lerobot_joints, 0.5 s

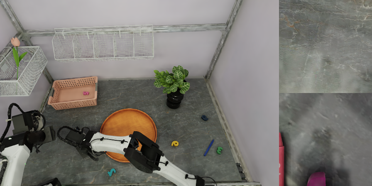R joints 70 142 117 -43 13 25, 232 212 15, 33 26 -91, 66 -75 3, 32. L joints 19 55 44 -45 2 2, 246 382 151, 53 15 -83, 28 -96 0, 63. Camera -121 -68 876, 64 0 -76, -2 -100 -2
{"right_j1.pos": 69.9, "right_j2.pos": 141.8, "right_j3.pos": 117.1, "right_j4.pos": -43.3, "right_j5.pos": 13.1, "right_j6.pos": 25.4, "right_grip.pos": 34, "left_j1.pos": 19.2, "left_j2.pos": 55.4, "left_j3.pos": 44.2, "left_j4.pos": -44.8, "left_j5.pos": 2.2, "left_j6.pos": 2.4, "left_grip.pos": 67}

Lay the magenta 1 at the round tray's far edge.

{"right_j1.pos": 69.9, "right_j2.pos": 141.6, "right_j3.pos": 116.6, "right_j4.pos": -41.8, "right_j5.pos": 12.2, "right_j6.pos": 24.1, "right_grip.pos": 34, "left_j1.pos": 19.2, "left_j2.pos": 55.4, "left_j3.pos": 44.2, "left_j4.pos": -44.8, "left_j5.pos": 2.2, "left_j6.pos": 2.4, "left_grip.pos": 67}
